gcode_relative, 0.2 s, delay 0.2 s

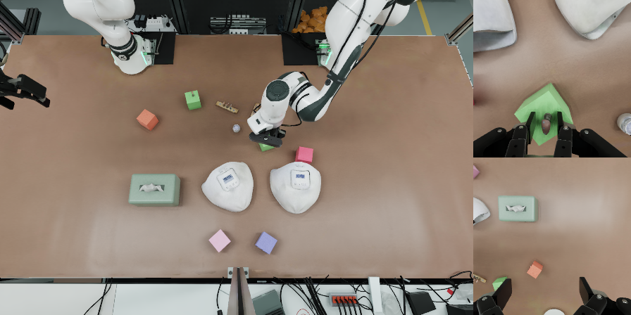R 545 -515 515, -3 4 -100, 4 -100 -4, 89. L 443 132 74, 1 1 -100, -29 -96 -1, 32. Camera 872 2 1065, -32 0 -95, 0 100 0

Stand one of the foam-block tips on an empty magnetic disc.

T2 G91 G1 X0.5 Y-0.4 Z-0.3 A0.0 B0.0 C0.0 S32.3
